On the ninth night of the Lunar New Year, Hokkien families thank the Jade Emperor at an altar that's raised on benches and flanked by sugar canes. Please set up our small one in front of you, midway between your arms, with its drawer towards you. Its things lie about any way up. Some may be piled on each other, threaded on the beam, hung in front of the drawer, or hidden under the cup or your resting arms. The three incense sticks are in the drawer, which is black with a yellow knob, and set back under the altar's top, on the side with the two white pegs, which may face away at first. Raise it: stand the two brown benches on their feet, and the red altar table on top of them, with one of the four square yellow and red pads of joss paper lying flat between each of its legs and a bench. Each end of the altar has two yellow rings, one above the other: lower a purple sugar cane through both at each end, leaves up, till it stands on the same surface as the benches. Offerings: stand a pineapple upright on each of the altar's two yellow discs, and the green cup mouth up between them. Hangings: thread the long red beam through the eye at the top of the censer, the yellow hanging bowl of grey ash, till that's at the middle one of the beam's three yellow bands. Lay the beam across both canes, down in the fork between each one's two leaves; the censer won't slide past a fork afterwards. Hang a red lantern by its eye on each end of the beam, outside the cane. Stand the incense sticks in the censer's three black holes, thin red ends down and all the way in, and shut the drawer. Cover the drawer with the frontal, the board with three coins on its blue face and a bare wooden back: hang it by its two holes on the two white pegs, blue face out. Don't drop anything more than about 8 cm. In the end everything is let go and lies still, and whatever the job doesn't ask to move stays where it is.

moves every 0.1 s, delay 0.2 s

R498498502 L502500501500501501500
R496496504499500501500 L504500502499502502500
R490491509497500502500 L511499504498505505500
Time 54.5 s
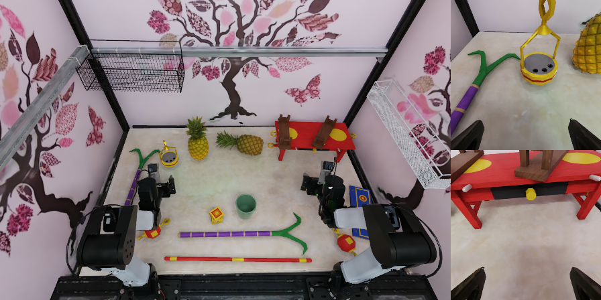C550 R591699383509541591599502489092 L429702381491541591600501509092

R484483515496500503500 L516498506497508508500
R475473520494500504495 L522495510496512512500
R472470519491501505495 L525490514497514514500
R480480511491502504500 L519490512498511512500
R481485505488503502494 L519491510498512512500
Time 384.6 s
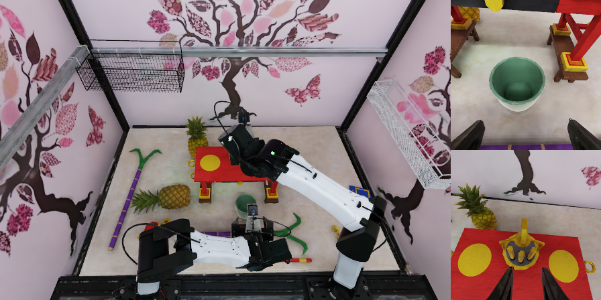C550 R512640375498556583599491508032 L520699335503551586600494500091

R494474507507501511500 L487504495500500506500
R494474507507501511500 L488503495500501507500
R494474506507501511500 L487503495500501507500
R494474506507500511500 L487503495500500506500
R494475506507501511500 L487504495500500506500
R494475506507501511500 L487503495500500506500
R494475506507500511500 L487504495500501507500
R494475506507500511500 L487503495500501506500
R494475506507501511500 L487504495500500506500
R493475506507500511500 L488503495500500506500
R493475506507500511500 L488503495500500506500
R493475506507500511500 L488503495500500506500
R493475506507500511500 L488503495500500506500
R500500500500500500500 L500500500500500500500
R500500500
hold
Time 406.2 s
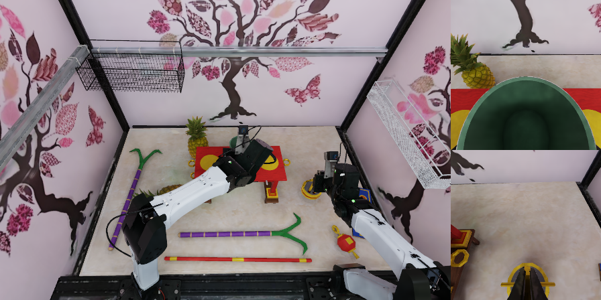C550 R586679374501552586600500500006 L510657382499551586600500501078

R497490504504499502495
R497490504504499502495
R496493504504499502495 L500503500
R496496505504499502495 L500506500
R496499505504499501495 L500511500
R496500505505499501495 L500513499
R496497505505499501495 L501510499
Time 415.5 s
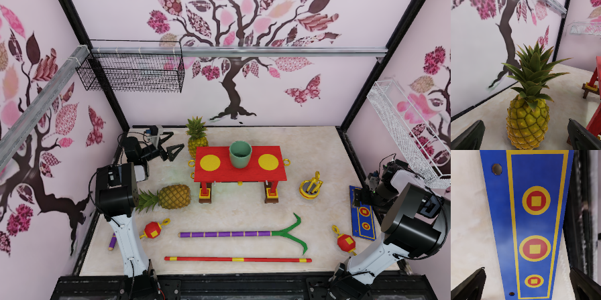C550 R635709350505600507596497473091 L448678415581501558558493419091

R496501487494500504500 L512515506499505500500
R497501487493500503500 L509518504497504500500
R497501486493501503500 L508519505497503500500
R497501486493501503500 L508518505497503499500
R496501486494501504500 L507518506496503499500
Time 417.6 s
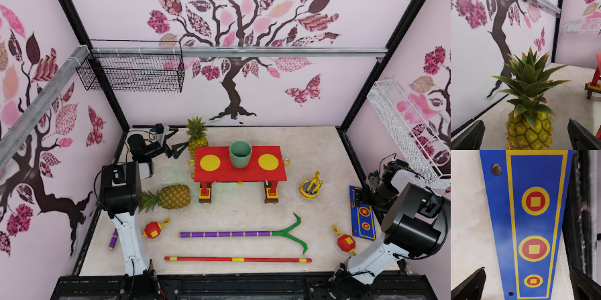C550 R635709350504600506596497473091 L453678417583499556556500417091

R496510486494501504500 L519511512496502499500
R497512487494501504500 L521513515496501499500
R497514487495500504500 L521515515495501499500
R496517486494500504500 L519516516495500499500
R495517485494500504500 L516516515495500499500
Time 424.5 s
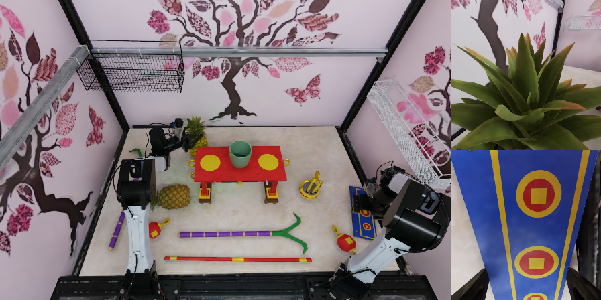C550 R635717347501600502596499473083 L469681428584501554553497416039

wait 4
R497497498
R494494498
R487486498
R481478499
R477473501
R476472505504501498490
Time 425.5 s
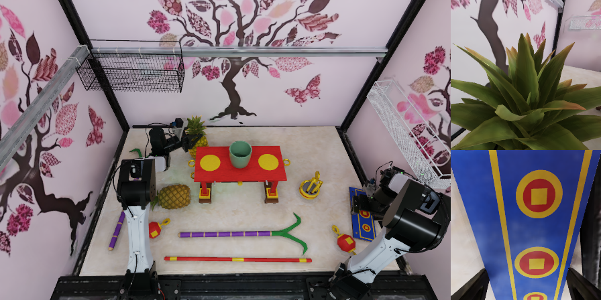C550 R633716345499600498596501473083 L469681428584501553553497416039

R484476507505502497490
R489482508505503497490
R495489507505503498490
R499491508506502497490
R501491509506502497490
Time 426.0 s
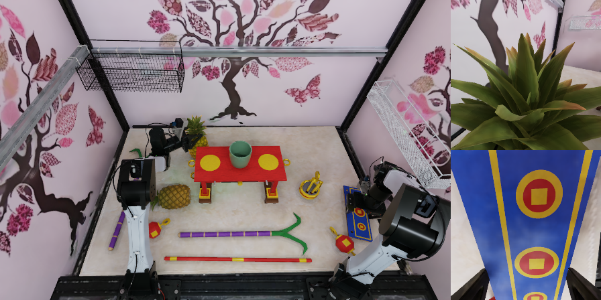C550 R625711344498600496596501474083 L469681428584501553553497416039

R501491510507501497490
R501491510507501497490
R502491510507501497490
R502491510507501497490
R502491510507501497490
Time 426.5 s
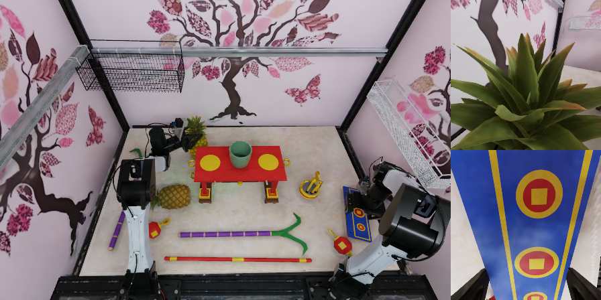C550 R625711344498600495596501473083 L469681428584501553553497416039

R502491510507501497490
R502491510507501497490
R501493510506501497490
R501496508505500498490
R500500506503500499490
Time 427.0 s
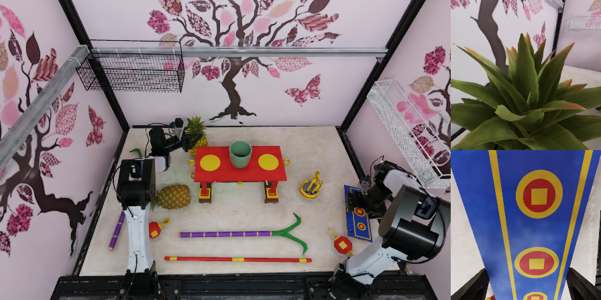C550 R625708345499600498596500472083 L469681428584501553553497416039

R500501504
R500501504
R501500505
R501500505
R501500505
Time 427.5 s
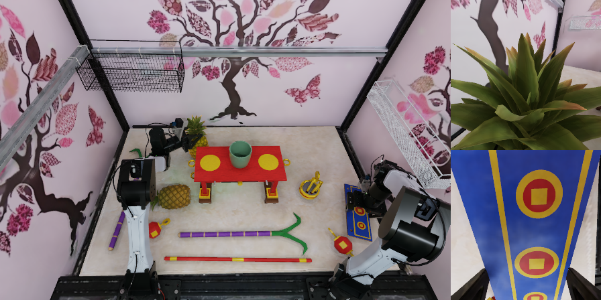C550 R625708345500600499596500472083 L469681428584501553553497416039

R501500505
R501500505
R501500505
R500500504
R500500503
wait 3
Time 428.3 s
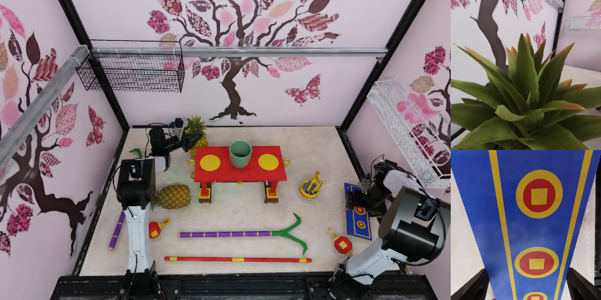C550 R625708346500600501596500472083 L469681428584501553553497416039

R498495502
R498491503
R496481506
R496471510
R487461510501501494490
R478457505500502489490
R467456497502505483490
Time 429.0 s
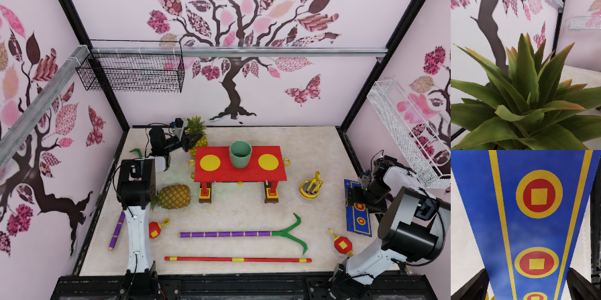C550 R624702350502600503596499473083 L469681428584501553553497416039

R466456492504509480490
R468460489508513479490
R471467487511515480490
R474475486514516483490
R476478488517516486490
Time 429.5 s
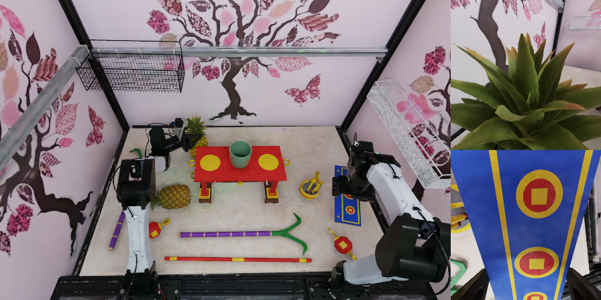C550 R605685351521597515594484471083 L469681428584501553553497416039

R489484493514514489490
R489484496516512491490
R485484498519511493490
R475483498524508495490
R471480501528507498490
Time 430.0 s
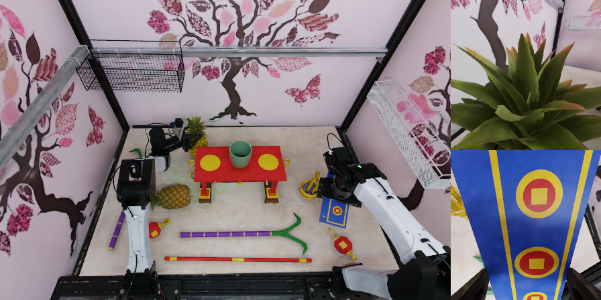C550 R592678347531590530590482460083 L469681428584501553553497416039

R472480504529508502490
R472480507529508504490
R470481508529508507490
R469482509529507509490
R468483509528507512490
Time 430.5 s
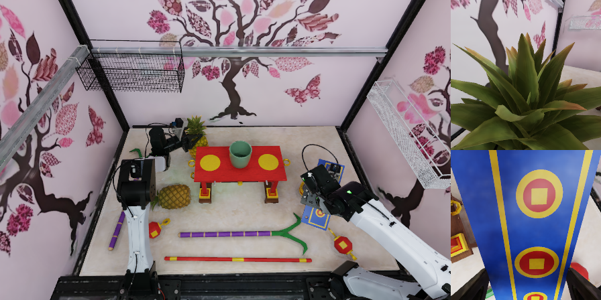C550 R576673344525579556592499460083 L469681428584501553553497416039

R466482509528507514490
R464483510528507516490
R461483510528507518490
R476485511522508514490
R474484511521509515490
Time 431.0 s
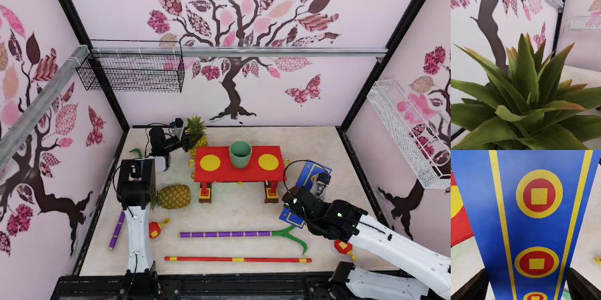C550 R559671342511565575590525465083 L469681428584501553553497416039

R470486510522509517490
R476489508518507512490
R473491507518507515490
R470489508520509518490
R463492506521509521490
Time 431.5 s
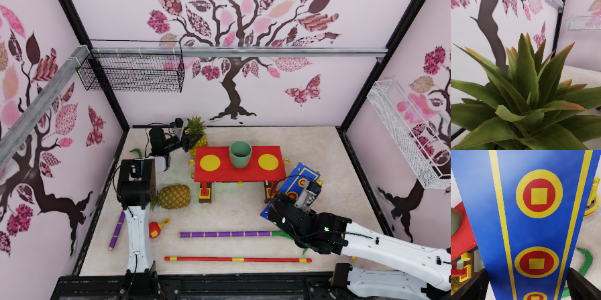C550 R547670342502554584583546469083 L469681428584501553553497416039

R461494505521510523490
R464492506521512526490
R466490507520513528490
R468490506519513529490
R470491506518513530490
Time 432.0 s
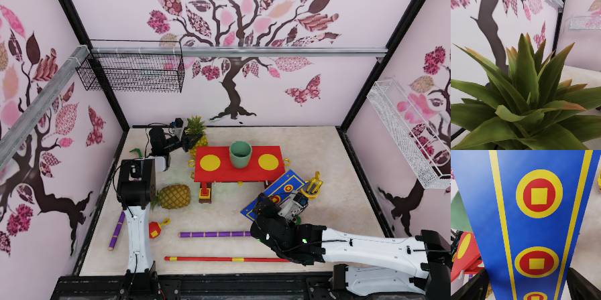C550 R531673341494538592568569476083 L469681428584501553553497416039

R473493504517513530490
R474495504516513530490
R476495504514512531490
R478496504513512531490
R479495505512512532490
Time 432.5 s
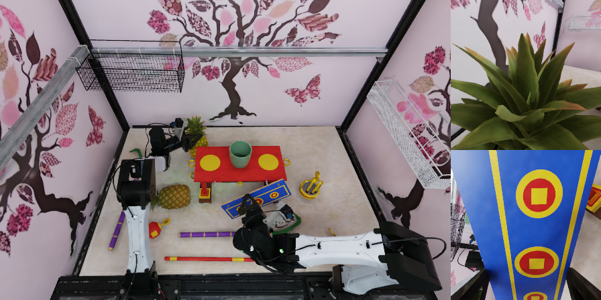C550 R518675341492523597541589482083 L469681428584501553553497416039

R480496506511511531490
R482495509510511530490
R484492512509510529490
R490489510507509522490
R495488513505507515490
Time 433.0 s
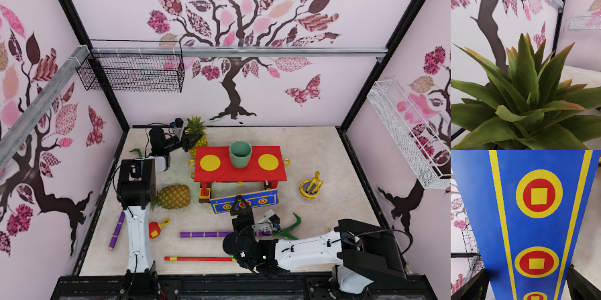C550 R510679342493513599513598487083 L469681428584501553553497416039

R500490514504506509490
R501495517503506505490
R501499516502504501490
R499500514502503500490
R498499513
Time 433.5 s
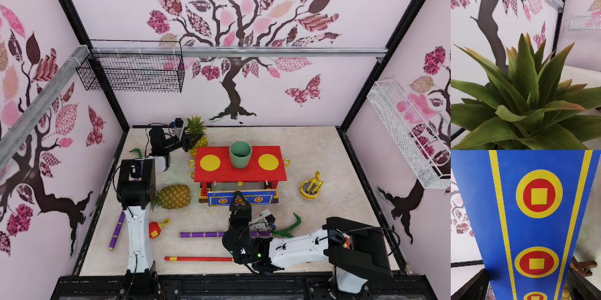C550 R508677346496509599497600491083 L469681428584501553553497416039

R499501512
R501501512501503498490
R501501510501503498490
R500500508501502498490
R499500506501502498490
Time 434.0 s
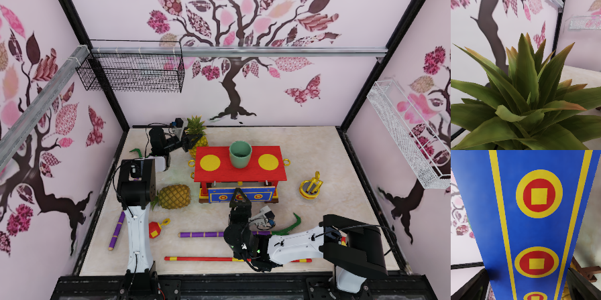C550 R508677349496509600496600491083 L469681428584501553553497416039

R500500505501502498490
R500500505501503499490
R500500505501503499490
R500500505501503499490
R500500505501503499490
R500500505501503499490
R500500505501503499490
R501500505501503499490
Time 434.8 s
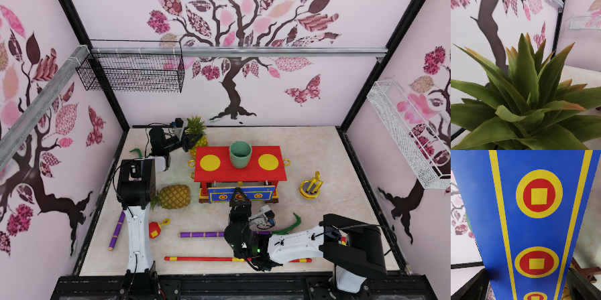C550 R508677349495509599497600491083 L469681428584501553553497416039

R502500504501503499490
R503499502
R502498501
R502498501
R502498501
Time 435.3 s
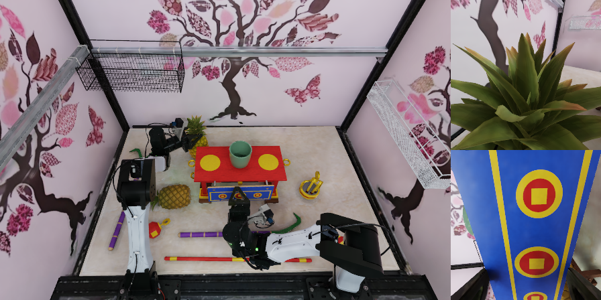C550 R508678350496509600498600491083 L469681428584501553553497416039

R502498501
R502498501
R502499501
hold
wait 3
R501501502
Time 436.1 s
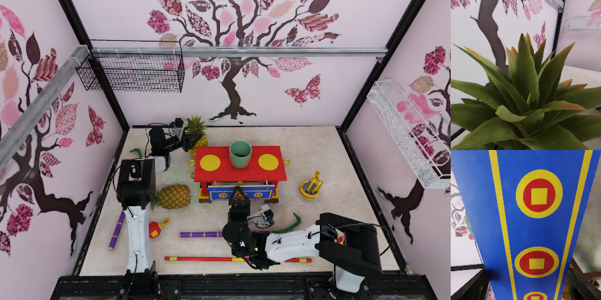C550 R508677350498508600498600492083 L469681428584501553553497416039

R500503504
R500504506
R499505506
R498503504
R497503504
R496503504499498500490
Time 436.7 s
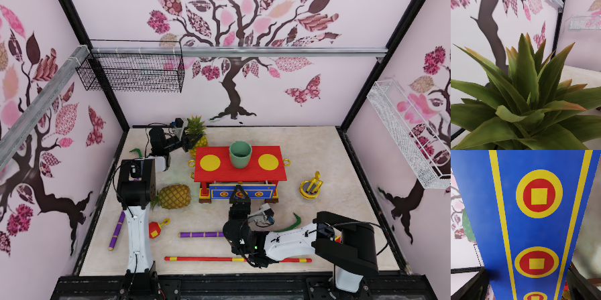C550 R509678352500508600498600492083 L469681428584501553553497416039

R496503503
R496502501
R495502500499497499490
R496502499499497499490
R496502499499497499490
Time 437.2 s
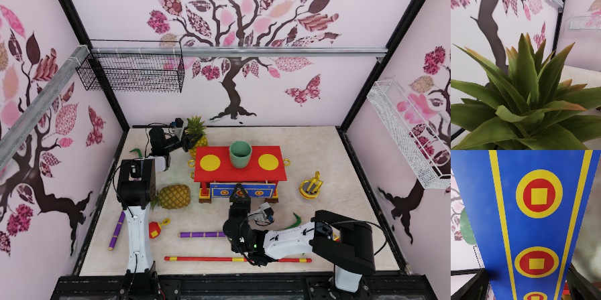C550 R509679353501508600498600493083 L469681428584501553553497416039

R496502499499497500490
R496502499499497500490
R496502499499497500490
R496502499
R496502499
R497502499
R498502500
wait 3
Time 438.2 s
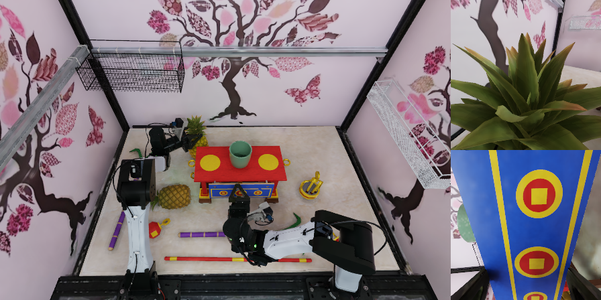C550 R508679353499508600498600492083 L469681428584501553553497416039

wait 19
R500500501
R500500502
R500500503
R499501504
R499501504
R498501505
R498500506
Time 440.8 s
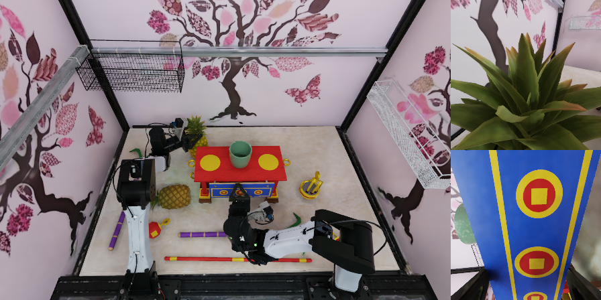C550 R509680354499509600498600491083 L469681428584501553553497416039

R498500506
R498500508
R499501509
R499501509
R499501508
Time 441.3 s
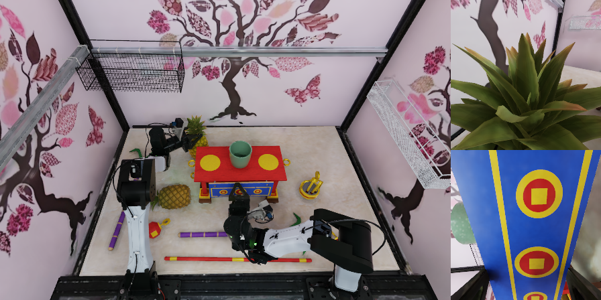C550 R508680356498509600499600491083 L469681428584501553553497416039

R499501507
R499501505
R499501504
R499501503
R499501503
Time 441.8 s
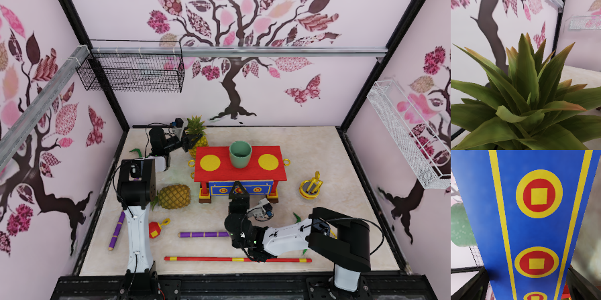C550 R508680357498509600499600491083 L469681428584501553553497416039

R499501503
R499501503
R499501503
R499500502
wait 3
R499500500500500500514
R499500500500500500510
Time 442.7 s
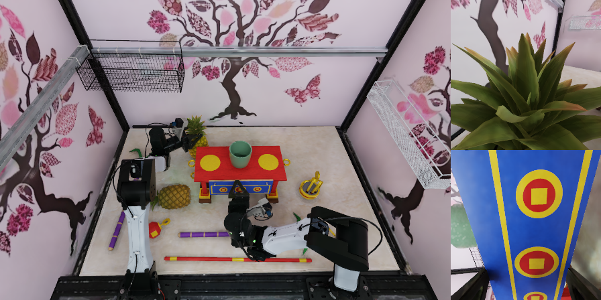C550 R508680358498508600499600492083 L469681428584501553553497416039

R499500500500500500509
R499498499
R499497499
R499497499
R499497499 L500499500
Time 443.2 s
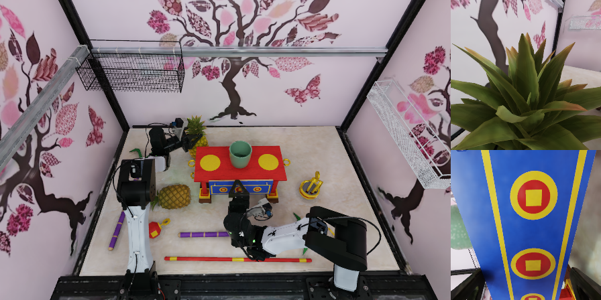C550 R508681358499509600499600491091 L469681428584501553553497416039

R499497498 L500498500
R499496495 L500497499
R499496493 L500496499
R500496489 L500494499
R501496485 L500493499
R501495478 L500492499
R502494473 L500490499
R505493469500500498500 L500489499
R508491468 L500488499
R513490475499500492500 L500487499
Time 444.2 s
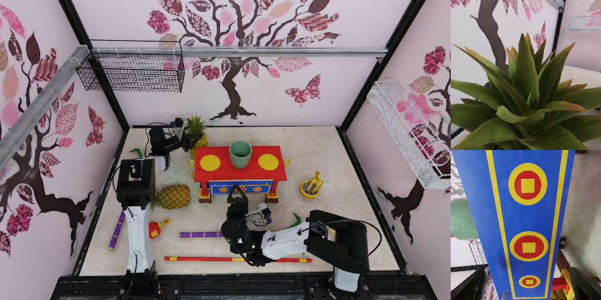C550 R507681351497509600499600491091 L470681428584502553553495416039

R517490483498498486500 L500486499
R521490490496496480500 L500485499
R521490493495493476500 L500485499
R520492495494490473500 L500485499
R520495496493489470500 L501485499
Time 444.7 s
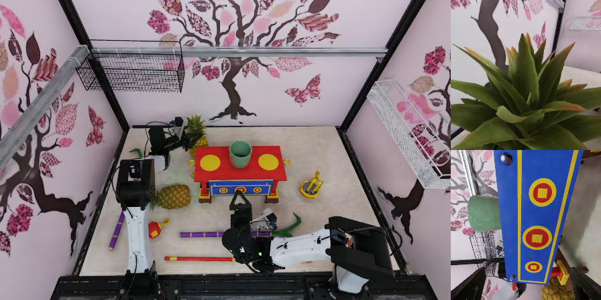C550 R510677345496511599508599489091 L470680428584502553553495416039

R521497498492488469500 L501485499
R522498499491487469500 L500485499503500501490
R524498499491485469500 L500483499503500501490
R525499499490484469500 L500482500503500501490
R526499498490482470500 L501473500505500501490
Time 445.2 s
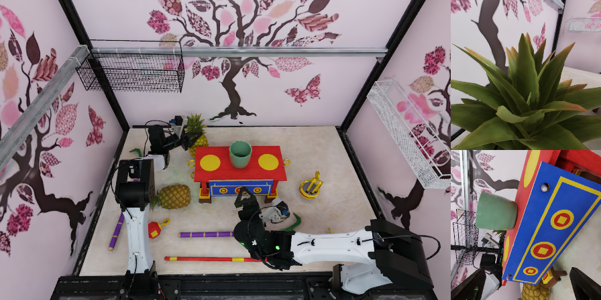C550 R517671345488522597535592484091 L470678427584502553553495416039

R526499498490481470500 L502463500507500502490
R526498497490481472500 L507451499511501503490
R524498497491481474500 L512441499515501503490
R518498496493483479500 L513446499515501503490
R517493496494482482500 L519450497513501502490
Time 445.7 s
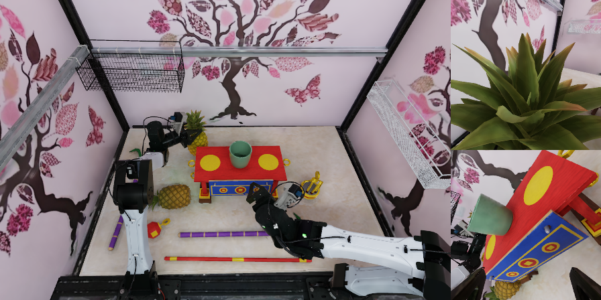C550 R529668348481538590565574482091 L470669427585501553553500415039

R519489497495481483500 L521455495510500502490
R519487497496482485500 L520459496508499501490
R520484498497481485500 L524457495508498500490
R521485497497480484500 L526454495509498499490
R520487498498481486500 L524458496508497499490
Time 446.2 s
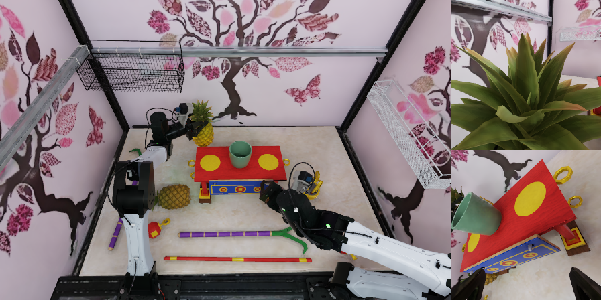C550 R538665349476549584580559489091 L479656424586498550550509414039

R520485498500480487500 L526458495507497498490
R520486498501479487500 L527457494506496497490
R517486498502480488500 L524460495505496496490
R516483498504480489500 L526458494505496495490
R515483498505480490500 L527458493504495494490
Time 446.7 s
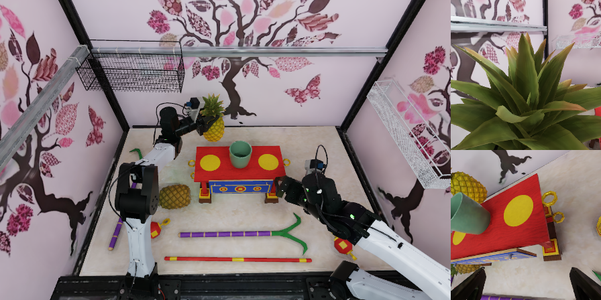C550 R551662352473556578589545499091 L492646421586494550550512414039

R515483499506482491500 L524460494503495494490
R514481499507481492500 L526459492503495494490
R514480500508481492500 L527456492503495493490
R513480500509482493500 L523459493503494493490
R512479499510482493500 L525458491502494492490
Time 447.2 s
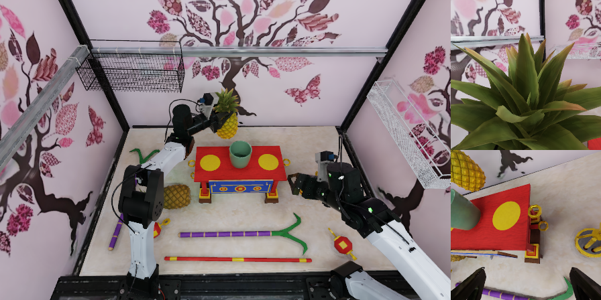C550 R561659355469558575593535511091 L504637417585490551552510415039

R513479498511481493500 L526458489501494491490
R511479498511483494500 L522460490501494491490
R512480499512482494500 L524459487501494491490
R512482500512481494500 L524458486500494490490
R512483501511483495500 L521460487500494490490
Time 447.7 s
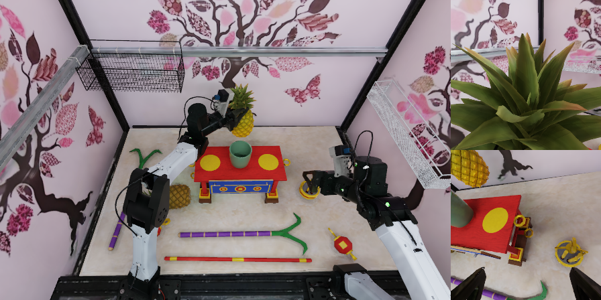C550 R572654357465555576593526524091 L517629412583486554555505417039

R511481500513483495500 L521459483499494490490
R510479499515482495500 L520459480497494490490
R511479499515483496500 L518459480496494490490
R511479499516484496500 L518460475494494491490
R508478498517484496500 L517463472493494492490
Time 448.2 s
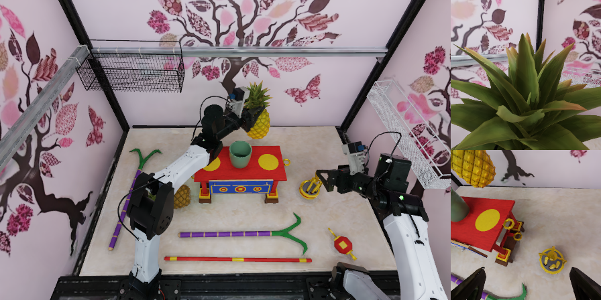C550 R583652359461550577592518535091 L530623405580484558558496418039

R505479497517485496500 L514469473492494493490
R503479497516486496500 L512481472493493499490
R501479497515487497500 L509494471494493505490
R501480498514489497500 L506502472495493509490
R498482497513491497500 L503510475497493511490
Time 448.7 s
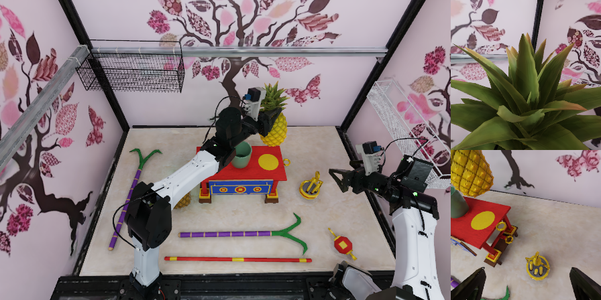C550 R591649360455542579589511545091 L539617392578489562560486421039

R495484497512492496500 L501515481499494512490
R494485497511493496500 L500517487500494512490
R494487497509494497500 L498513493501495509490
R494488497508495498500 L497507496504496503490
R493489497507495498500 L496503498507497498490
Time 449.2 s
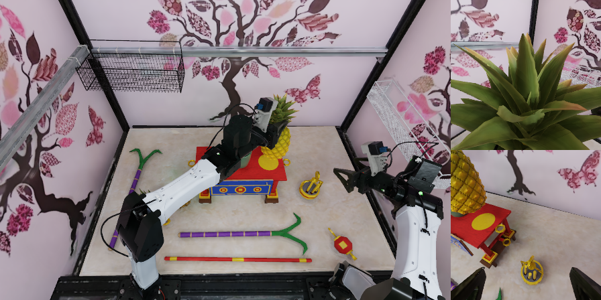C550 R592647360453538580587505549091 L541622383576502565565492424039

R493490497506496498500 L497499500506498496490
R494490497506496499500 L498493501506499495490
R494491497506496499500 L499487502506499495490
R494491497506496499500 L499490503505499496490
R493491497505496499500 L500495503503500497490
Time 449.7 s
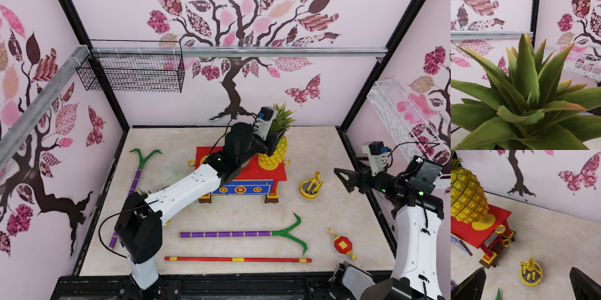C550 R592646360452537580587504550091 L541627382575503566566494425039

R493491497505496499500 L500498503502500498490
R493491497505496499500 L501498503502500498490
R493492497505496499500 L501498503502500498490
R493491497505496499500 L501498503502500498490
R493492497505496499500 L501498503502500498490
R493492497505496499500 L501498503502500498490
R493491497505496499500 L501498503502499498490
R493492497505496499500 L501499503502499498490
R493491497505496499500 L501500503
R493492497505496499500 L501502502
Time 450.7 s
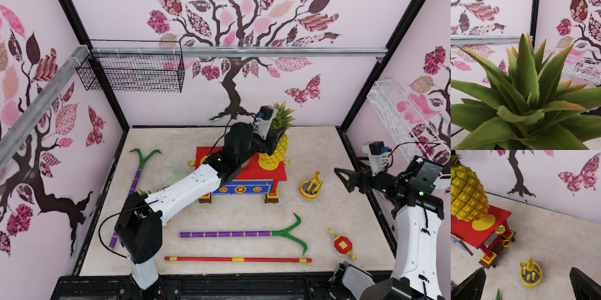C550 R592646360452537580587504550091 L541626382575500566566494425039

R493492497505496499500 L501503502
R493491497505496499500 L501503502
R493491497505496499500 L501502502
R493492497505496499500 L501502502
R493491497505496499500 L501502502
